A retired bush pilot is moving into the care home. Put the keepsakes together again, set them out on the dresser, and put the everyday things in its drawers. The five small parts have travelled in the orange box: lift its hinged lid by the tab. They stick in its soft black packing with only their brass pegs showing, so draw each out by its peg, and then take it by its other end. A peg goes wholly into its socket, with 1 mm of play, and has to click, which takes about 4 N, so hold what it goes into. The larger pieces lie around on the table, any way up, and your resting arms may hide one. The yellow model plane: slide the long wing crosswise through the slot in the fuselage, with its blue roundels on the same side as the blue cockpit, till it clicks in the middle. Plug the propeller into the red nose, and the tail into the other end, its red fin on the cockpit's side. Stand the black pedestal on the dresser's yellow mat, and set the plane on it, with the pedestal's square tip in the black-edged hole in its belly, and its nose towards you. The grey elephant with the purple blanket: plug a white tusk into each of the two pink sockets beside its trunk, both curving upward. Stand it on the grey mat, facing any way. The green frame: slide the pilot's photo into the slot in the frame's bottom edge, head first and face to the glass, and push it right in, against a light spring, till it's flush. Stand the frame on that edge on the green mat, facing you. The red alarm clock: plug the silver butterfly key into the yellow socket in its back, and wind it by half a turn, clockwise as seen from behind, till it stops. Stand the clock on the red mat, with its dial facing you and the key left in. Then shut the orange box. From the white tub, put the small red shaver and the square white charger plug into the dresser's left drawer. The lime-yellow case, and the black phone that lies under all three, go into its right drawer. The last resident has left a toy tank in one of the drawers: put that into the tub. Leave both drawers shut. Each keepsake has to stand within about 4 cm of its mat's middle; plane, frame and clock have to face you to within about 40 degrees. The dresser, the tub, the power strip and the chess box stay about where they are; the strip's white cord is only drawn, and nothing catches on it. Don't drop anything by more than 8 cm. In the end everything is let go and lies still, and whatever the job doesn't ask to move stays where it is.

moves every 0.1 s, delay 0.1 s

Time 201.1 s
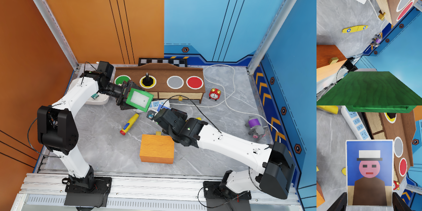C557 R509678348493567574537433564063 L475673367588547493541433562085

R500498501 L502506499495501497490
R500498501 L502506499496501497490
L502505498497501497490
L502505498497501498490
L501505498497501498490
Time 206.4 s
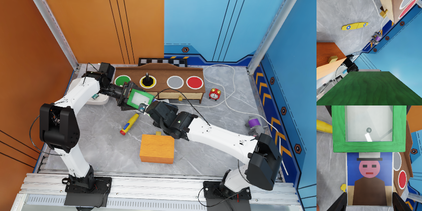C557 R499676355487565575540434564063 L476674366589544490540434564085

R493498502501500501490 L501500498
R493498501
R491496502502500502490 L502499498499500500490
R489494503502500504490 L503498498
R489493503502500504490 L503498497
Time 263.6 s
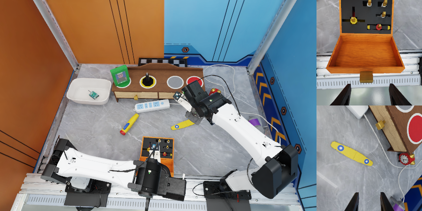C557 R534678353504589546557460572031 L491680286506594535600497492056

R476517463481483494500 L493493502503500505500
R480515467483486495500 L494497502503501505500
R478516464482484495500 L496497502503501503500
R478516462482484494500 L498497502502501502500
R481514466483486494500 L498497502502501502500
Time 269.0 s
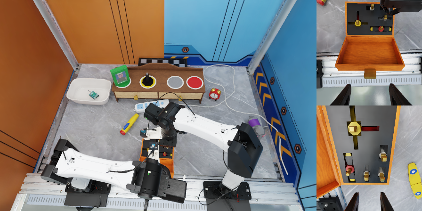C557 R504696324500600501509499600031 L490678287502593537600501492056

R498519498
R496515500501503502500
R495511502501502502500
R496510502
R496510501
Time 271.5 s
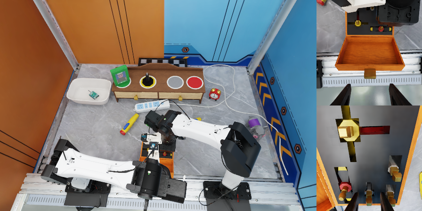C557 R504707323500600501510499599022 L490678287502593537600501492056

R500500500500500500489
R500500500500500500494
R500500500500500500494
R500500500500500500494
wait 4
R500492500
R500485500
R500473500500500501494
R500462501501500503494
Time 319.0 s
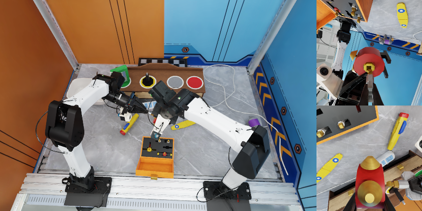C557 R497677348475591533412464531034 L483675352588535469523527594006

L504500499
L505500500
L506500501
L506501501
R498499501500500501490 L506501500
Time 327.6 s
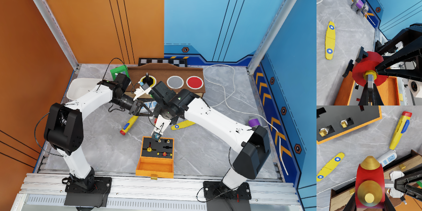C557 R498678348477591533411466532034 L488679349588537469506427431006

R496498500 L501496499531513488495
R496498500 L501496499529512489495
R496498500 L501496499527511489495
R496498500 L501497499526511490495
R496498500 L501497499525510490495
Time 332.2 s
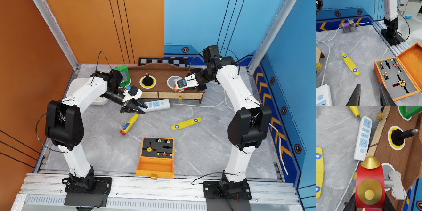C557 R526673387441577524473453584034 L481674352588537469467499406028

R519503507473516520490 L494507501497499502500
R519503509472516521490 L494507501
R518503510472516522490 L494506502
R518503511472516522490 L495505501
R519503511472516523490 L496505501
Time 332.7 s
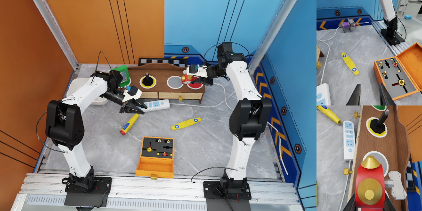C557 R535674397430567526498462593034 L481674352588536468467498406028

R519502513473515524490 L497504501
R519502514474514524490 L497504501
R513501506478510519490 L497504501
R511504503479509518490 L497504501
R509505500480507517490 L497504501
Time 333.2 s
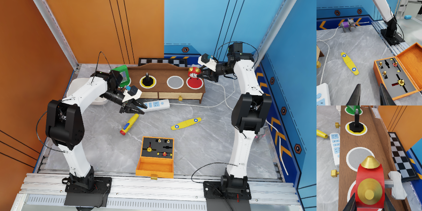C557 R545676408421553531525481595034 L481674352588536468467497406028

R509506501481506516490 L497504501
R508512498482505513490 L497504501
R505514494484503510490 L497504501
R501513490486502509490 L497503500
R500516488486500508490 L498502500
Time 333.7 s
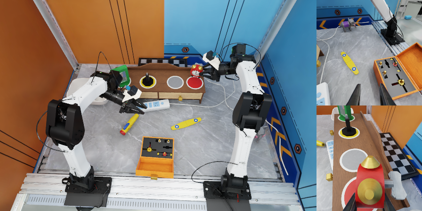C557 R548677412418547533532489594034 L480675353588536468467496406028

R500518487486500507490 L498502499
R501514487487500506490 L499502499
R501515487487500506490 L499502500
R501516486486501506490 L499502500
R501514486487501506490 L499502500
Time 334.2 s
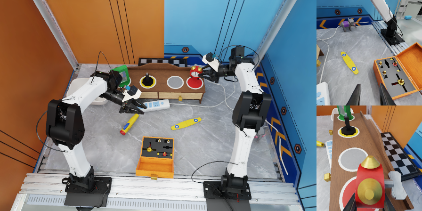C557 R548680413417545533533491594034 L480675353588536468467496406028

R501511486487500506490 L499502500
R502505486488500505490 L499502500
R502502487488500505490 L499502500
R502502487488500505490 L499502500
R502502487488500505490 L499502500
R502502487488500505490 L499502500
R502502487488500505490 L499502500
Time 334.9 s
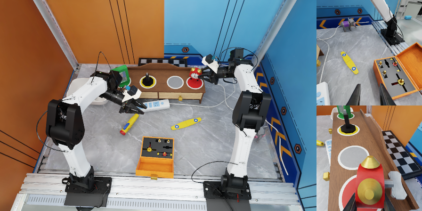C557 R548683413417545533533492594034 L480675353588536468467496406028

R501503487489500505490
R500506487489500504490
R498507488490500503490
R497507488490500502490
R497508489490500502490
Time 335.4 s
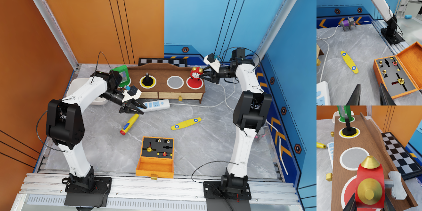C557 R549682412416543532533495594034 L480675353587537468467496406028

R498508489490500501490
R498508489491500501490
R498508489491500501490
R498508490491500501490
R498508490491500501490
R498508490491500501490
R498508490491500501490
R498508490491500501490
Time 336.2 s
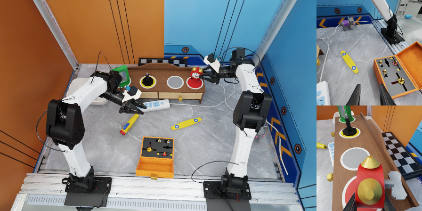C557 R548682412416543532533496594034 L480675353587537468467496406028

R498507491492500501490
R498505493494500501490
R498503495496500501490
R498502496
R499502496
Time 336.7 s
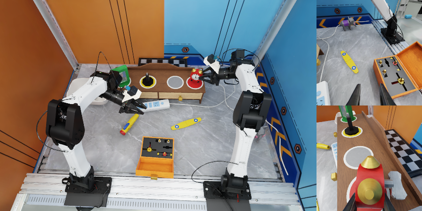C557 R548683410415544530534501594034 L480675353587537468467496406028

R498503497
R499504497
R499507497
R499510497
R498510497
R499512497
R499512498
R499511498
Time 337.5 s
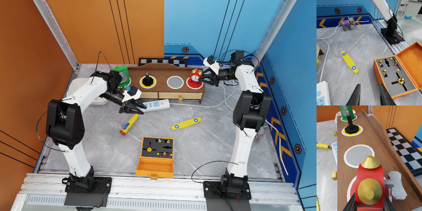C557 R548685410415544529534503594034 L480675353587537468467496406028

R499511499
R499511499
R499511499
R499513499
R500515498
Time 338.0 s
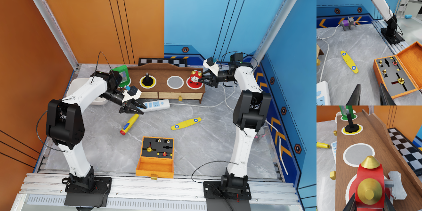C557 R548687410414543529533503594034 L480675353587537468467496406028

R500516498
R500516497498500498490
R500500500500500500490
hold
hold
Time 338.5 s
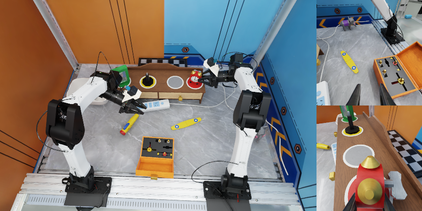C557 R548687410413541529533502595034 L480675353587537468467496406028

hold
R500501500500500500514
R500501500500500500511
R500501500500500500510
R501502500
R501503501
R501503501
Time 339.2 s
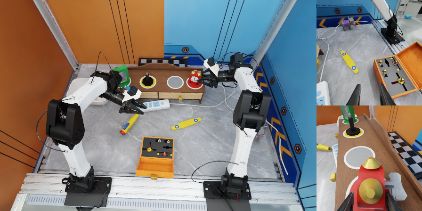C557 R547686410413539529532502595045 L480675353587537468467496406028

R501503501
R501503501
R504502500
R506501499
R512497497
R518495495
R525491492498501498500
R529489488497500498500
R525489484493502493500
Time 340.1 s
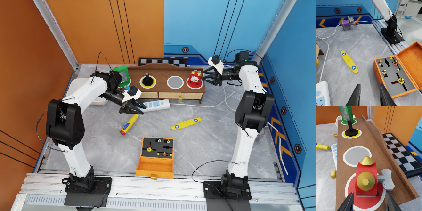C557 R553681410414539532534498594045 L480675353587537468467496406028

R519488481490504489500
R511490478486507483500
R508486477485510479500
R504478474486512476500
R499473472487512474500
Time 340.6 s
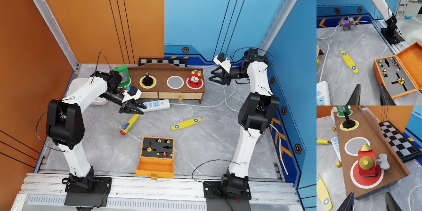C557 R561678406422553532541505591045 L480675353587537468467496406028

R488476466487511473500
R482484462485510472500
R478492459486508474488
R477499458487506476488
R479503458489505478494
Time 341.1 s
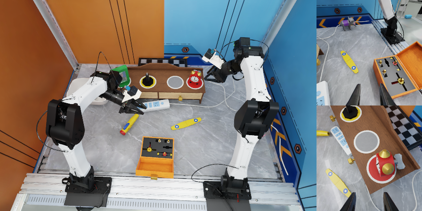C557 R551669396442576529549505587036 L480675353587537468467496406028

R490503469492504483500
R490502470494502485500
R487502468495501486500
R482503462495499485500
R484499467497498487500
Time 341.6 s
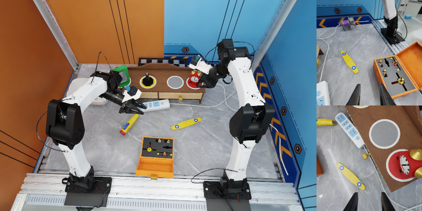C557 R541671385455587520549506587033 L480675353587537468467496406028

R484499468498497487500
R486503467498497487500
R484506462497497486500
R488504468498497488500
R488503468499496488500
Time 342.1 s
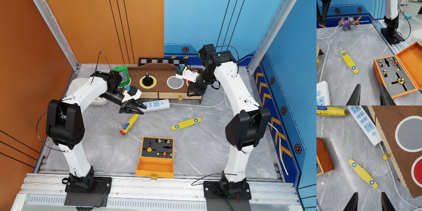C557 R529673374464592512543505590033 L480675353587537468467496406028

R490506467499496488500
R488509461499495487500
R491506468500495489500
R491505469501495489500
R492507469501495488500
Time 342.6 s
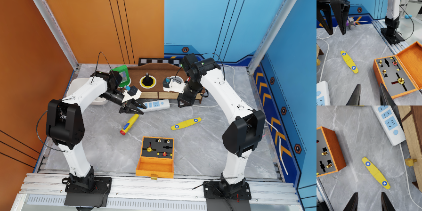C557 R519676362472596504535506594033 L480675353587537468467496406028

R491511464501493487500
R494508470501494489500
R495508470502494489500
R497509469503493489500
R496512464503492488500
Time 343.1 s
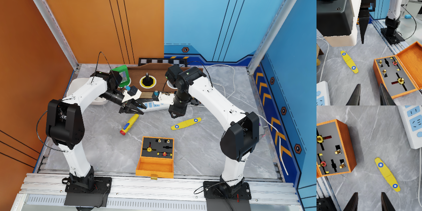C557 R511681351482598499526506596033 L480675353587537468467496406028

R497508470503493490500
R498509472504493490500
R501510474505493490500
R503512473505493489500
R503510475505493491500
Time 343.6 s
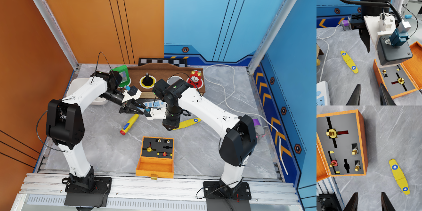C557 R506686339491600496516505599033 L480675353587537468467496406028

R505510485505496493500
R508510492505498495500
R508509497505499496500
R508508498506499497500
R507505499506499497500
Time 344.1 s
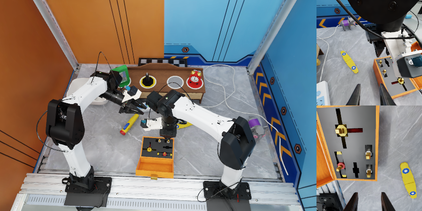C557 R505693332498600495510505599033 L480675353587537468467496406028

R507505497505498497500
R506502498505498497500
R508503499505498497500
R508504500504499497500
R509503500504499497500
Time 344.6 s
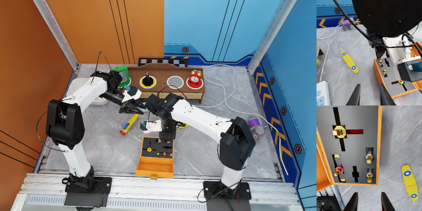C557 R504696331499600496509504600033 L480675353587537468467496406028

R509501500504499498500
R509500500504499498500
R509498500504499497500
R509497500504499498500
R509496500504499498500
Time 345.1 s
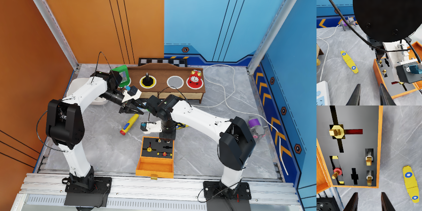C557 R504697331499600496509504600033 L480675353587537468467496406028

R509496500504499498500
R509496500504499497500
R509496499504499497500
R509496500504499497500
R509496500504499497500
R509496499504499497500
R509496499504499497500
R509496500504499497500
R509496499504499497500
R509496499504499497500
R509496499504499497500
R509496499504499497500
R509496499504499497500
R508497499503499498500
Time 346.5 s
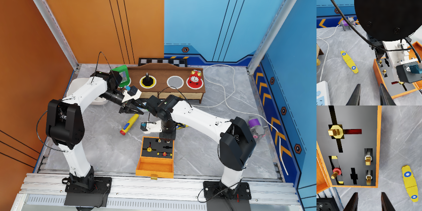C557 R504697331499600497509503600033 L480675353587537468467496406028

R507498500
R505500500
R503501500
R503501500
R503501499
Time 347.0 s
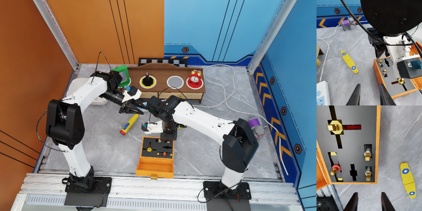C557 R506696331500600500509500600033 L480675353587537468467496406028

R503501499
R502504499
R502506499
R501513498500499500500
R499517499501499501500
R498518499
R496514501502499503500
R495511503502500503500
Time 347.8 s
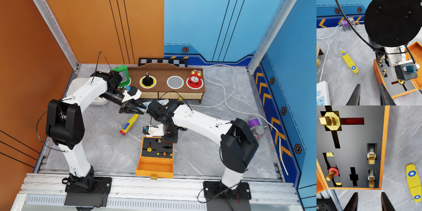C557 R507701330502600499508501600033 L480675353587537468467496406028

R496509503502500503500
R496509503
R497509502
R497506502
R497506502
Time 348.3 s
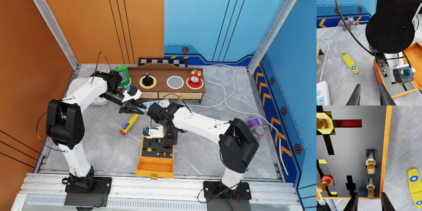C557 R506705330500600501508499600033 L480675353587537468467496406028

R498506501
R499506500
R500505500
R499503501
R499503500
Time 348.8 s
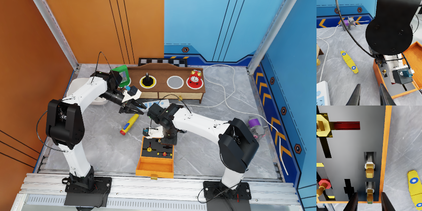C557 R506706330499600501508499600033 L480675353587537468467496406028

R499502500
R500502500
R500502500
R500502500
R500503500
R500503500
R500502500
R500503500
R500502500
R500503500
R500503500
R500502500
R500503500
R500503500
R500503500
R500502500
R500502500
R500502500
R500502500
R500503500
R500502500
R500502500499500500468 L498497500501498499522
R500502499499500500468 L496495500501496499522
R500502499499500500487 L487486500501490497512
R500502499499500499494 L480472501504484494500
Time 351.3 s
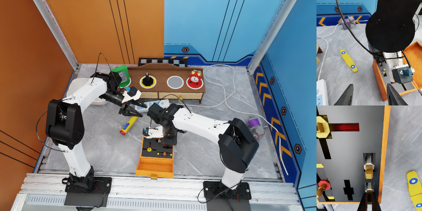C557 R506706330499600502508498600007 L479677352588537469469494405049

R500502499499500499494 L473460502506478491500
R500502500499500500494 L472454505507476489500
L483464507505483490500
R500495499 L483465508504484490500
R500488499 L479466508503483489500
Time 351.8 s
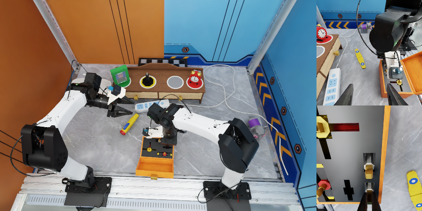C557 R506706330499600502508498600007 L468667352594533495495498400049

R500488499 L481472505503486491500
R500476500 L488468505506487491500
R501466499 L496470506506489492500
R499459502499499503494 L511480508504491493500
R498457503499499506494 L523483512506494495500
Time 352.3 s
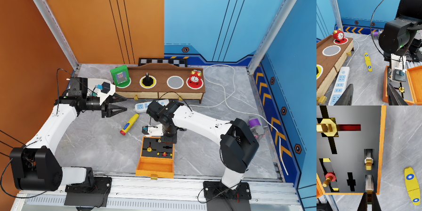C557 R505701331499600501508499600007 L462661353596525513515496401049

R494461509498498514494 L527488515506496497500
R490464514498498521494 L525490515507497499500
R487466519498496526494 L513489515507496499500
R483468520498495529494 L507491513507496499500
R478468521499493531494 L503493510506496500500
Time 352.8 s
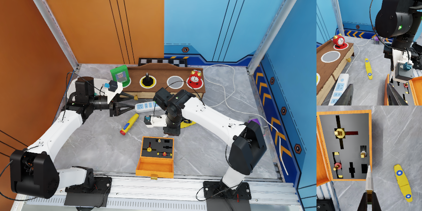C557 R505689335483599500509502600007 L470659354596522515516496401049

R475467521500492532494 L502494507505497500500
R473465521501492533494 L502494506505498500500
R472464520501491534494 L502494505505499500500
R471463520501491535494 L502494505506499500500
R471462520502491535494 L502494505506499500500
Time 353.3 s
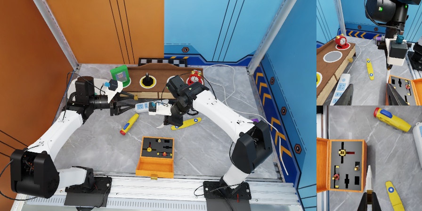C557 R501682343453588496505507600007 L470659355596522516518495402049

R471461521502491535494 L502493505506499500500
R471462521502491535494 L502493505506499500500
R472463522501491534494 L502493505506499500500
R472465524501491534494 L502493505506499500500
R478473518501493526494 L502493504506499500500
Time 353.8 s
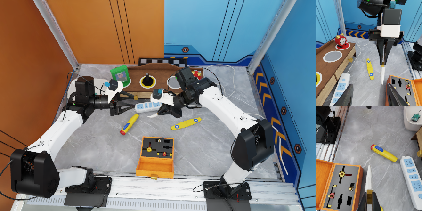C557 R494672350425565494497506600007 L470659355596522516518496402049

R481473517501493524494 L502494504505499500500
R484473515501493523494 L502495503504499500500
R486474517500493522494 L501495502503499500500
R489479515500495517494 L501496502
R490480513501495516494 L501496501
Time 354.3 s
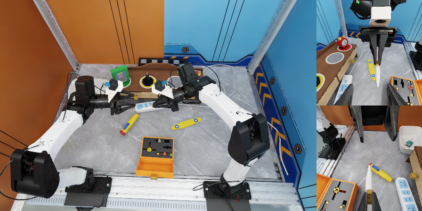C557 R489667355412547490490504599007 L471659356596521517518498402049

R492481511501495514494 L501496501
R493482512500495514494 L501496501
R494484513500496513494 L501496501
R495485512500496513494 L501496501
R496486510500496511494 L501497501
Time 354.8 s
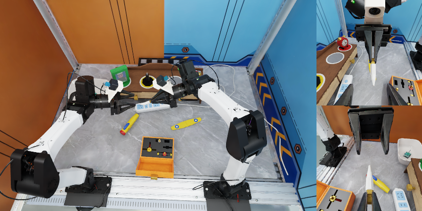C557 R487662358407535486486502599007 L471659356596521518518499402049

R497488509500496510494 L500497501
R497490509500497509494 L500497500
R498491508500498507494 L500498500
R498492507501498506494 L500498500
R499495506500498504494 L500498500
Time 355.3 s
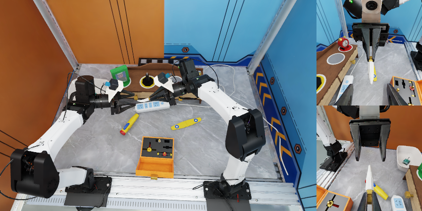C557 R486660360405528484484500599007 L471658357596521518519500402049

R500496506500498504494 L500498499
R500497506500499503494 L500498499
R500497506500499503494
R500497506500499503494
R500497506500499503494
R500497506500499503494
R500497506500499503494
